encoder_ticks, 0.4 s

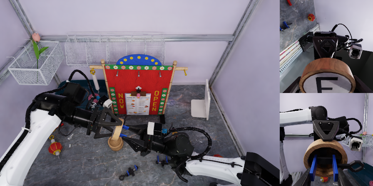R joints 54 81 32 72 -24 10, 187 49 330, 20 91 36, 98 -21 -1, 38. L joints -15 81 87 -82 70 -17, 198 87 346, -17 -93 -33, -4 -33 94, 77. Camera -57 18 817, 66 -4 -75, -3 -100 2
2657,2972,2408,2870,1779,2158,38,1876,2968,3036,1116,2845,1860,77

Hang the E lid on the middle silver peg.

2638,2983,2419,2874,1738,2170,24,1876,2968,3036,1118,2845,1860,64
